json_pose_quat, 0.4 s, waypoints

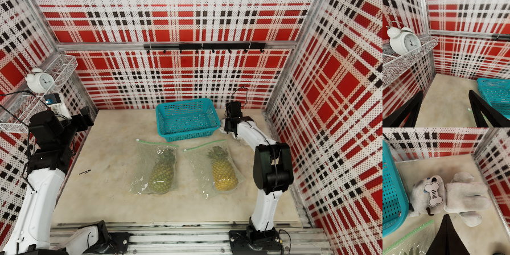R 505 -294 139, 61 -27 -75, -27 -95 13, 0. L 372 380 391, 96 20 -18, 21 -98 5, 87. Camera -110 -48 869, 64 -1 -77, -1 -100 0
{"right": {"position": [0.505, -0.294, 0.139], "rotation": [0.109, 0.929, -0.103, 0.339], "gripper": 0.000}, "left": {"position": [0.372, 0.380, 0.391], "rotation": [0.051, -0.761, -0.096, -0.640], "gripper": 0.087}}

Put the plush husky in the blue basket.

{"right": {"position": [0.500, -0.292, 0.127], "rotation": [0.121, 0.941, -0.108, 0.296]}, "left": {"position": [0.376, 0.405, 0.444], "rotation": [0.039, -0.754, -0.084, -0.650], "gripper": 0.086}}
